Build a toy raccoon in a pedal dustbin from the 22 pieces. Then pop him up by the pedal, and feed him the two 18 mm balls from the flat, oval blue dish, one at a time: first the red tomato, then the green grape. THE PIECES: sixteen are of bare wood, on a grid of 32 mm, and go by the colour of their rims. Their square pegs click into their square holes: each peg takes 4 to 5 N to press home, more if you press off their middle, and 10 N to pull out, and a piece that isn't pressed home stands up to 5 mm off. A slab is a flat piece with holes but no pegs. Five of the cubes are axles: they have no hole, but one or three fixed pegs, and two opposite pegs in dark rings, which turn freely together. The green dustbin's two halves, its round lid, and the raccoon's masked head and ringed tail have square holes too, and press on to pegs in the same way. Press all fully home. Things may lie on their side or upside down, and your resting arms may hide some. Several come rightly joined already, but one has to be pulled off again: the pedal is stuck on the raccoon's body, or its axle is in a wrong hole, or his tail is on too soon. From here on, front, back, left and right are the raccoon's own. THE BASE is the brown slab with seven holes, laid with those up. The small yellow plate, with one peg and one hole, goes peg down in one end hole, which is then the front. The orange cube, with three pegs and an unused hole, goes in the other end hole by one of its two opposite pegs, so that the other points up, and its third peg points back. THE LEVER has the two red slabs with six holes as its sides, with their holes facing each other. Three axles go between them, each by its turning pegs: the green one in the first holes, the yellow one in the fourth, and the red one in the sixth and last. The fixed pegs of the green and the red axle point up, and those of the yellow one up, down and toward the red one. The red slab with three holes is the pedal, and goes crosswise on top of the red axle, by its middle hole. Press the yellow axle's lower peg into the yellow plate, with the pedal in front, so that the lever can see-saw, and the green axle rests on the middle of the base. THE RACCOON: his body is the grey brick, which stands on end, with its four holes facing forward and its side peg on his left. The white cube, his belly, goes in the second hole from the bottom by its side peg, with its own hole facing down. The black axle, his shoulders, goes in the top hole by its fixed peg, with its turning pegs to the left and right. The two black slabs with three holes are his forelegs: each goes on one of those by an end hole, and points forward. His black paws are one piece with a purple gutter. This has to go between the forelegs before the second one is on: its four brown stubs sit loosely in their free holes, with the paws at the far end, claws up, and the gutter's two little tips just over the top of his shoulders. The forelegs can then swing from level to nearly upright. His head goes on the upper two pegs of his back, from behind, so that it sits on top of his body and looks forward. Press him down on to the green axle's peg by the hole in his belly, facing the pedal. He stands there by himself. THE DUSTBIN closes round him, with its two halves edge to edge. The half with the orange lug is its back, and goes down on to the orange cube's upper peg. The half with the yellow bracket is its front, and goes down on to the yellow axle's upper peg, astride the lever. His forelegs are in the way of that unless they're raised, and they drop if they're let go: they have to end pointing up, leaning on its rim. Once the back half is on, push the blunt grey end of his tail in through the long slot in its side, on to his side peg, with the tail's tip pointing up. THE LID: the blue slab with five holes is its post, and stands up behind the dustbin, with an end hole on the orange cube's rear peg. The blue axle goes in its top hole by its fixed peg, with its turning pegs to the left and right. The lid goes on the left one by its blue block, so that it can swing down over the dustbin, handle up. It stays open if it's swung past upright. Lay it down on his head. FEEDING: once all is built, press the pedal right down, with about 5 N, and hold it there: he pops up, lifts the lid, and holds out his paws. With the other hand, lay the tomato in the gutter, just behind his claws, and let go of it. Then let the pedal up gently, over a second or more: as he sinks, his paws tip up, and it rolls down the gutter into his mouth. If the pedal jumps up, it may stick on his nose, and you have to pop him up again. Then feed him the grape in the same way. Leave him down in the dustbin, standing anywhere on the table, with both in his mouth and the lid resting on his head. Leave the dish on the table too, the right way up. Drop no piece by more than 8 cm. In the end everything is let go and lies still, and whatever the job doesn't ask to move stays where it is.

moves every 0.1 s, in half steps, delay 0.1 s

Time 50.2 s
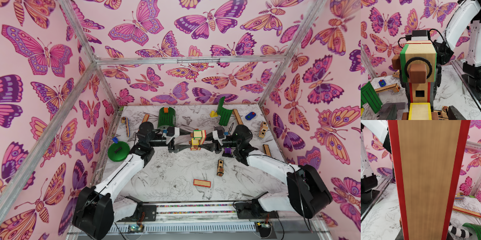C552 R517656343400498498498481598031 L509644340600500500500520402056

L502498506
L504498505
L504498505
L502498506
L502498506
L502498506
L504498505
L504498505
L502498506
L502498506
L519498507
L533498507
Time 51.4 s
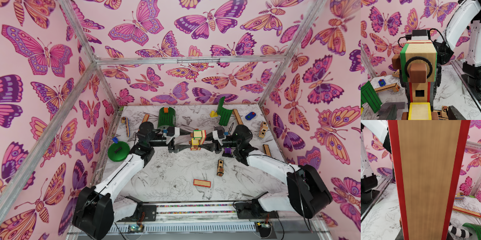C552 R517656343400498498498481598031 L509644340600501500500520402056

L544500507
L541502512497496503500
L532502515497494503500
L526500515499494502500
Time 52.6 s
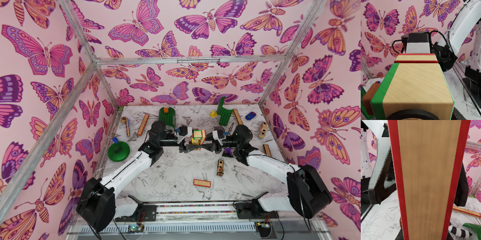C552 R517656343400498498498481598031 L521644340600502500500518402056

L505500509
L505500509
L504500507
L504500507
L504500507
L504500507
L504500507
L504502507
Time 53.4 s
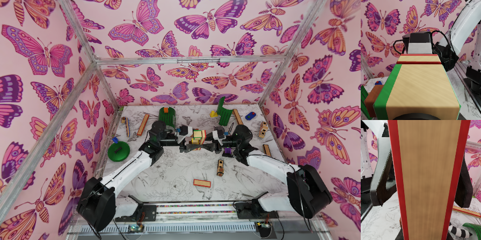C552 R517656343400498498498481598031 L521644341600502501500518402056

L504504505
L503502503
hold
hold
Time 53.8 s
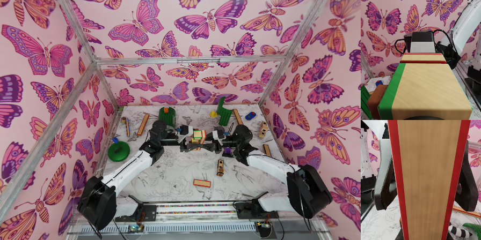C552 R517656343400498498498481598031 L521644341600503501501518402056

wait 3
L500500500500500500460
L500500500500500500460
L500500500499500498463
L500500500499500498470
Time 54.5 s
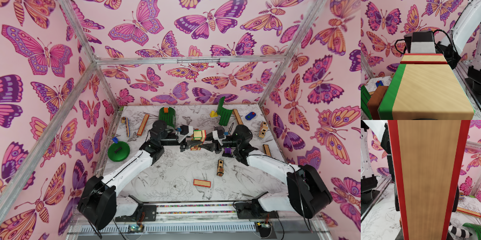C552 R517656343400498498498481598031 L521644342600503501501518402030

L500500500500500500470
L500500500502500499470
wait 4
R500500500500500500527
R500500500500500500527
R500500500500500500524
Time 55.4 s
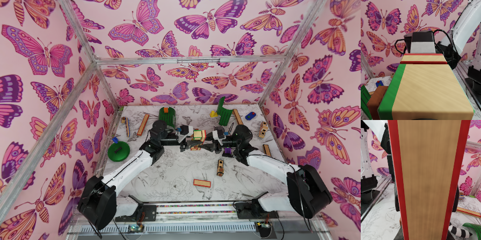C552 R517656343400498498498481598045 L522644342600503501501518402030

hold
L497496497
L499496496
L499496496
L499496496
L498496499
L498496499
L498496499
L498496499
L498496499
L498496499
L498496499
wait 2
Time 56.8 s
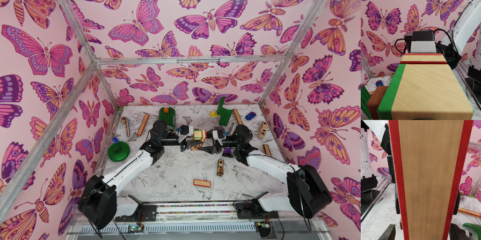C552 R517656343400498498498481598057 L522645342600503501501518402030

hold
R528502510498504499500 L494508514493492504490
R556504520496506499500 L491518532486486508490
R567508542491516497500 L488532543479480513490
R564512552484522495500 L483540555474474516490
R544514543482518495500 L487538552474476516490
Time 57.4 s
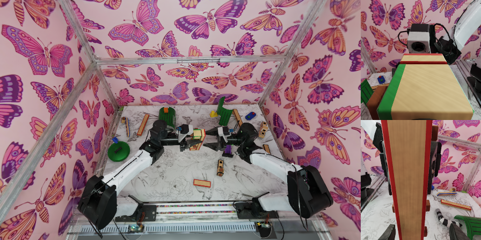C552 R524656349400498505505482598057 L521647344600506506505514401030

R535516554479524494500 L484542557472474517490
R531516568477528492500 L483548560468474520490
R524514564479526494500 L483546553470476518490
R527526575476532491500 L478552553468476520490
